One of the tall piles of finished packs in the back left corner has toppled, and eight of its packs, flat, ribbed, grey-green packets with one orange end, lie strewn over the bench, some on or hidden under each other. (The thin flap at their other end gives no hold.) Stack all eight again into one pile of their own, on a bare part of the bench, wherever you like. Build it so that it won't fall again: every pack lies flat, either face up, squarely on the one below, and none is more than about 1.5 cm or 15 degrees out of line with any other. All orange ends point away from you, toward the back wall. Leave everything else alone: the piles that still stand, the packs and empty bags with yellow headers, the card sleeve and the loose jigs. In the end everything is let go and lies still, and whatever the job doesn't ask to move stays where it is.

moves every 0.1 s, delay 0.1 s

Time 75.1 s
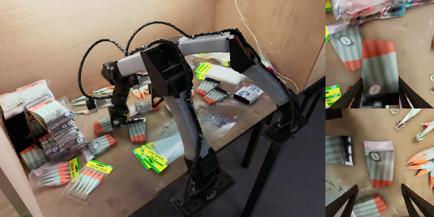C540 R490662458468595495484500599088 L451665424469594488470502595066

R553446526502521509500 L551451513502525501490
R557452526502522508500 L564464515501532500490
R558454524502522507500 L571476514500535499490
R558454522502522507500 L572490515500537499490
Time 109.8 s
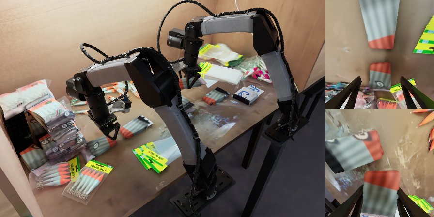C540 R524652470489599493466503594060 L449663410509599506563499422082

R492486483503553505490 L495497499
R492485483503553505490 L497498499
R492484483504553505490
R493485483504553505490
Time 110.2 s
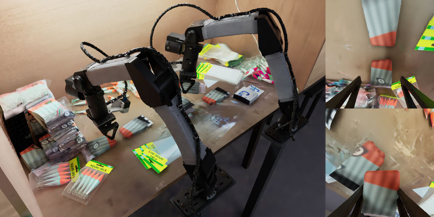C540 R522652461490599500519502598060 L447662409507600504563499422082

R494485483504554505490
R495486484504554505490
R496486484504554505490
R495485484504554505490
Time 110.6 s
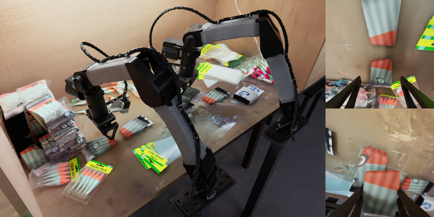C540 R520652454492599507562500578060 L447663409506600504563499422082

R495485487504550505490
R495488489504546504490
R499495494504536502490
R501499497503527500490
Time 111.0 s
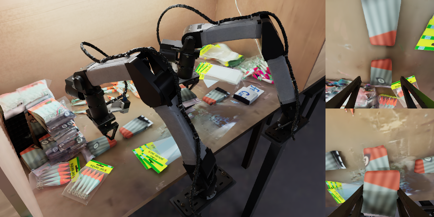C540 R518649448493599511589501546060 L447663409506600504563499422082

R502498501504517500490
R500496503504511501490
R500495504504506501490
R499495503504503501490
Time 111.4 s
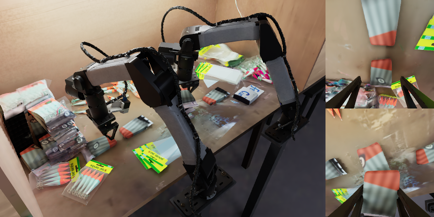C540 R518650448496599512594500534059 L447663409506600504563499422082

R499495503504502501490
R499495503504502501490
R499496503503501501490
R500496502
